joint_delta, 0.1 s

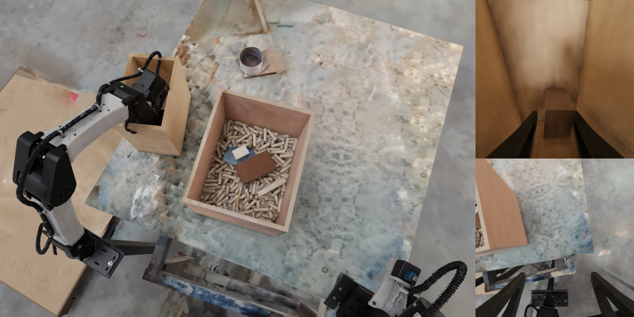R joints -12 76 98 -84 -6 -10, 271 -341 316, 48 0 -88, -1 -100 0, 94. L joints 1 117 89 -55 3 -21, 415 299 60, 13 -6 -99, 38 -92 10, 50. Camera 219 -90 942, 25 14 -96, 50 -87 0

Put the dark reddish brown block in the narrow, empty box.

L501502505480499501501
